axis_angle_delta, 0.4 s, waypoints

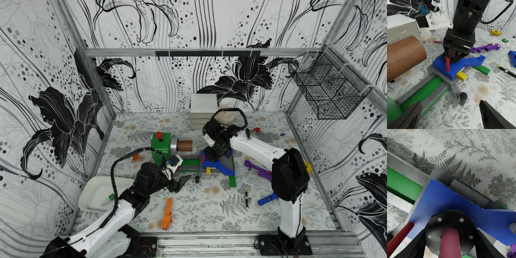R 362 -45 103, 24 12 -96, 48 -88 1, 61. L 250 103 164, 58 -73 -37, -78 -63 1, 72. Camera -125 60 884, 64 -1 -77, -1 -100 0

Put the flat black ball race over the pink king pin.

right position: 0.1 0.0 -0.9; rotation: 0.45 0.19 -0.87 0.2; gripper: 4.7
left position: 0.0 0.0 0.0; gripper: 7.2
